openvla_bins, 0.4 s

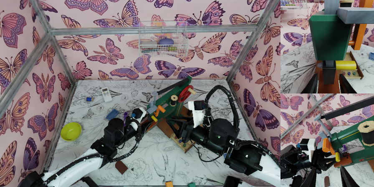R 122 101 619, -74 -37 57, 64 -9 76, 39. L 34 118 737, 76 -39 52, 64 59 -50, 38. Camera 880, -2 -64 -77

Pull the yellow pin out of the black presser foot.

128 137 136 98 99 142 95 128 128 128 128 128 128 103
